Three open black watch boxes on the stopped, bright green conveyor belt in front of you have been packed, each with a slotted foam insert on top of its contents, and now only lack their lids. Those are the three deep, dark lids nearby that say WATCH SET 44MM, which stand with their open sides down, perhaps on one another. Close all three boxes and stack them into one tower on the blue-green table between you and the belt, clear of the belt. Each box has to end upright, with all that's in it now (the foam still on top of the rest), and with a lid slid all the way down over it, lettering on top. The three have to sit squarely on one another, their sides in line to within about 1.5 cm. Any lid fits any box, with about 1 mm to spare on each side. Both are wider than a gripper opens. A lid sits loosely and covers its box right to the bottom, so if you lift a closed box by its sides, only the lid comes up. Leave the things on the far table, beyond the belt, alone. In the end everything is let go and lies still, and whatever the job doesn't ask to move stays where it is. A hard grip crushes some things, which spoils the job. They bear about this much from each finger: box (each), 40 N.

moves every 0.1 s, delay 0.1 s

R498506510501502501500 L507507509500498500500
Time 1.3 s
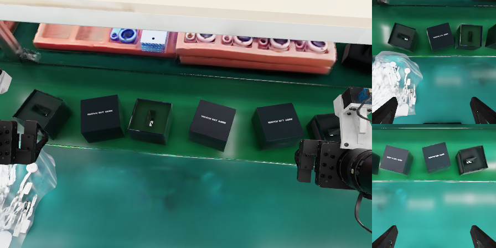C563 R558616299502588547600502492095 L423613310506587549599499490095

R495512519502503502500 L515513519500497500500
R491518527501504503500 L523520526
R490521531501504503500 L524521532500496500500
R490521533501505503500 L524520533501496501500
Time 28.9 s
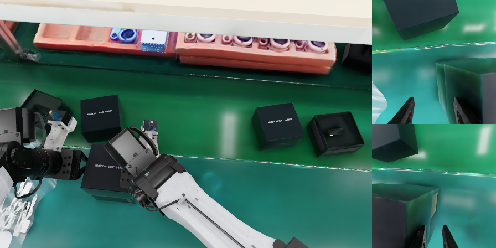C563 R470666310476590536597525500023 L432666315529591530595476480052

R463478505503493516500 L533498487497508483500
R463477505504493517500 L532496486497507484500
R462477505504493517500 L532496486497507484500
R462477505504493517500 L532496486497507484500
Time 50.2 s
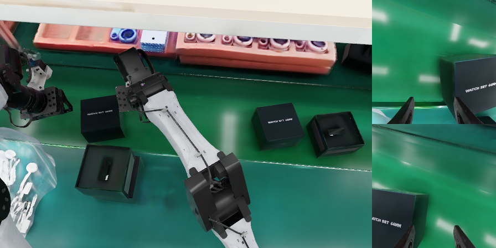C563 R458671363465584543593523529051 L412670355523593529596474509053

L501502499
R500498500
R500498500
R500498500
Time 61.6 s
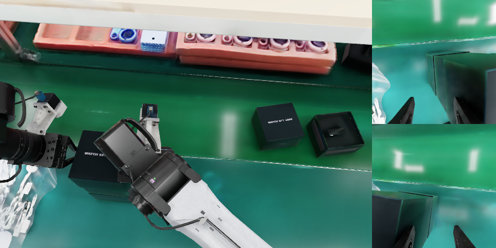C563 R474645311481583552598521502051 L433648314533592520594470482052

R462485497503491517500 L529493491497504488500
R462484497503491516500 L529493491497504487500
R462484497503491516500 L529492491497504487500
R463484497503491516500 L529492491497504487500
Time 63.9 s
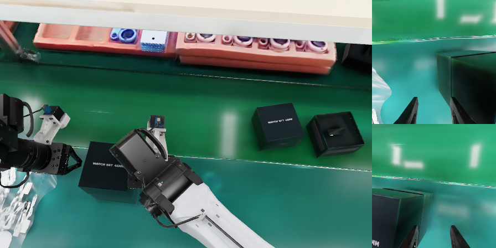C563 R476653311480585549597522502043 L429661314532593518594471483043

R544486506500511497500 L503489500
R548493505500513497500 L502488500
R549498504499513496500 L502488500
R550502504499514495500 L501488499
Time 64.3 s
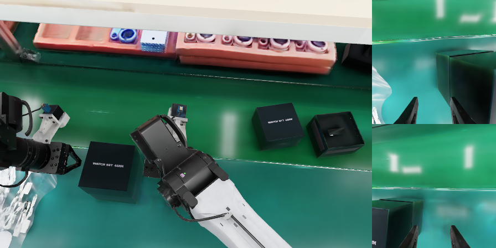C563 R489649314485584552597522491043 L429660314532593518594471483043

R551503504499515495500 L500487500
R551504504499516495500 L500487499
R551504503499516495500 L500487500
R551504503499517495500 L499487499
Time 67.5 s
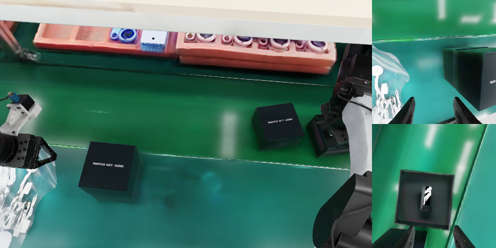C563 R601663335543589512519504402051 L418649313532593518594471483051

R515510494495506498500 L502492499
R512511493495506498500 L502491500
R511511493495505498500 L502491500
R510511494495505497500 L503491500
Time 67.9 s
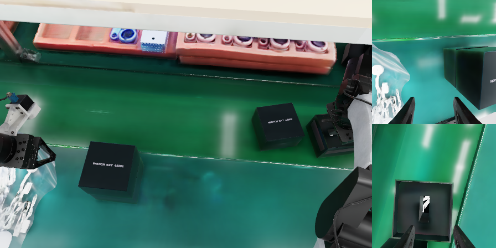C563 R604665335543590510516503401051 L418648313532593518594471483051

R510511494495505497500 L503492500
R510511494496505497500 L503492500
R510510494496504498500 L503492500
R508507494496504497500 L503492500
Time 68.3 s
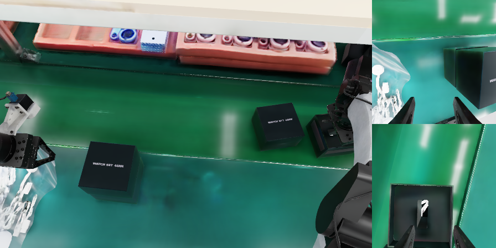C563 R605667335543590508514502401051 L418648313532593518594471483051

R507506495496503497500 L502494500
R505504496497503497500 L502497499
R505504496497502497500 L501499499
R505504495497502497500
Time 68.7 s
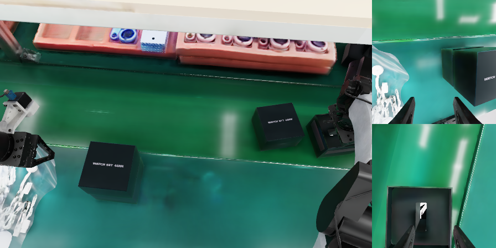C563 R606668335543590507514502401051 L419646313534592518593469482051

R505504495497502497500
R504504496497502498500
R502504497498502499500
R501502498
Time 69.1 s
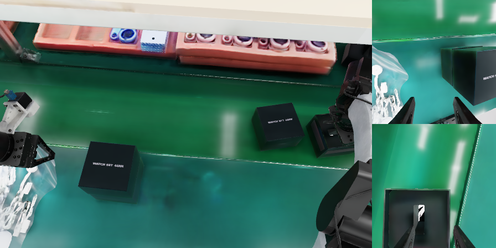C563 R607669334545589505512499401051 L419646313534592518593469482051

R500499498
R500498498
R500498499
hold
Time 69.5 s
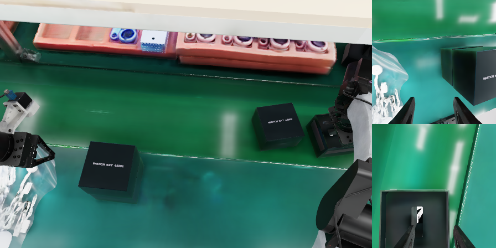C563 R607669333545589504512499401051 L419646313534592518593469482051

hold
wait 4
R502507503502500499500
R505514505503500497500
R504523504503500498500
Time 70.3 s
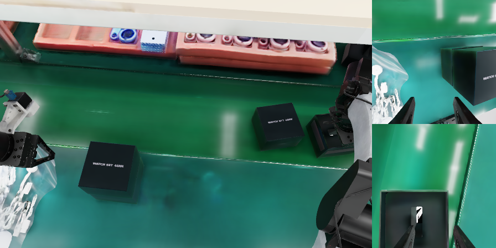C563 R607670334546589505511499401051 L419646313534592518593469482051

R502528501
R502526501501499499500
R501524502
R501520503
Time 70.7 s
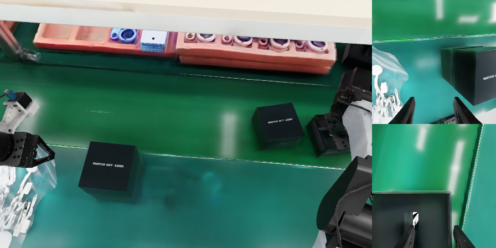C563 R607676333546588505511500401051 L419646313534592518593469482051

R501519501499499499500
R500516500
R500514499
R499511498
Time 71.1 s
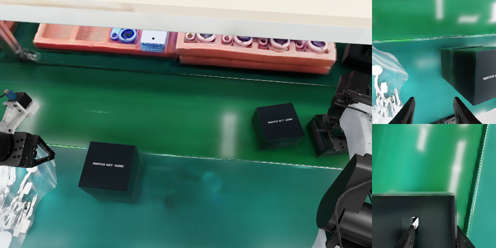C563 R608679334547588506511501401051 L419646313534592518593469482051

R499510498
R499510498498499500495
R499509499498499500495
R499509498498499500492
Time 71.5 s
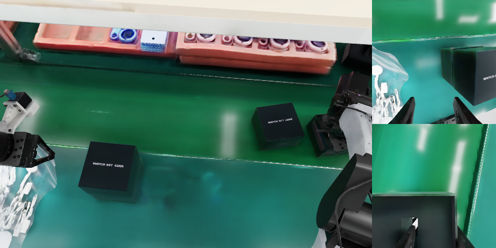C563 R608679334547588505511500401046 L419646313534592518593469482051

R499508498499499500492
R499506499499499500492
R499503500499499500492
R499503500500499500492
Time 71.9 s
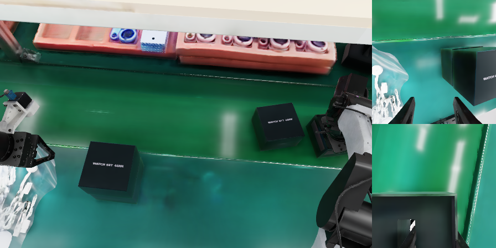C563 R608680333547588505511499401040 L419646313534592518593469482051

R499503500500499500492
R499503501500499500506
R499503501
R498490498498497501500
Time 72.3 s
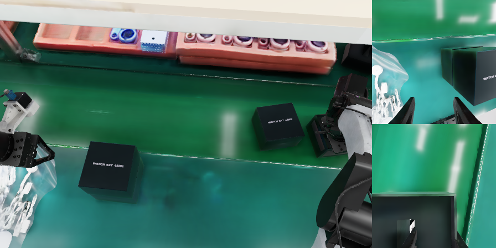C563 R608680333547588505511499401040 L419646313534592518593469482051

R496477495496495502500
R494454495496490502500
R494433496497487502500
R483419498501485501500
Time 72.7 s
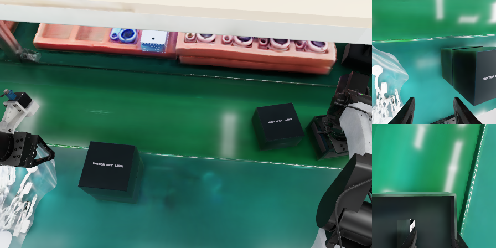C563 R607674332545589502519493402040 L419646313534592518593469482051

R484430498504489501500
R474430495505488501500
R458438495504486502500
R442440495504483502500
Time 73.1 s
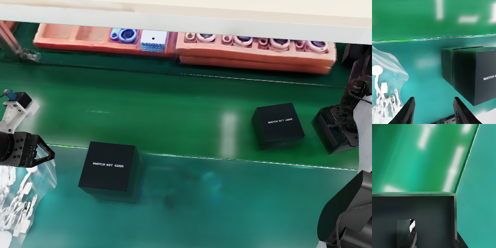C563 R603659330545589506527493404040 L419646313534592518593469482051

R439444495505483502500
R443452491505485502500
R451463487503488502500
R466476489502492502500
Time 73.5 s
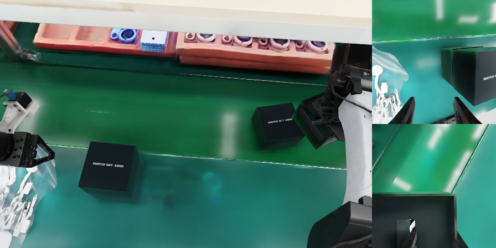C563 R586646330544588516542496409040 L419646313534592518593469482051

R464478490502491503500
R460477490502490502500
R453473488503488502500
R461473490504490502500
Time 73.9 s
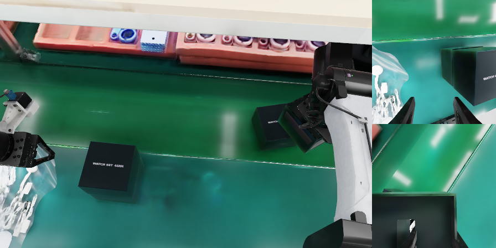C563 R575644328542589518550494414040 L419646313534592518593469482051

R463474489504491502500
R462477488504491503500
R455478486503489503500
R462479488503491503500
